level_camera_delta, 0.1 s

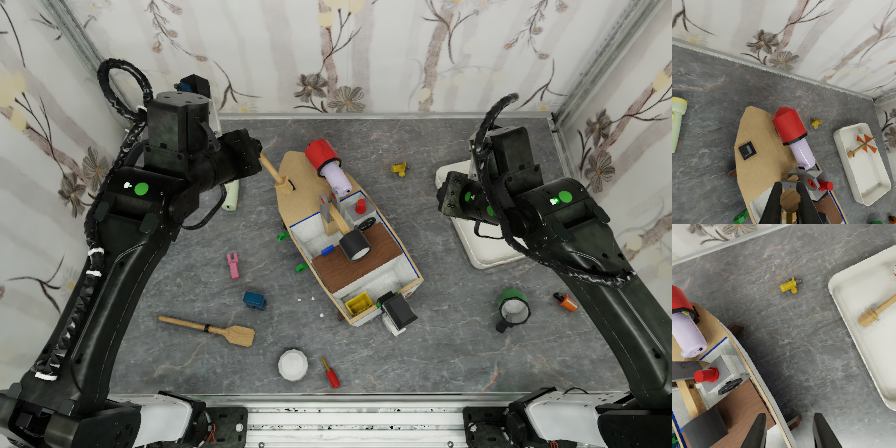R 198 607 359, -18 80 57, 96 28 -9, 30. L -136 531 405, 36 59 73, 88 -47 -6, 11. Camera 858, 0 89 45, 100 0 0

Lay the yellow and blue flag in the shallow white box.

R475471493514481506501 L544466471504516486489
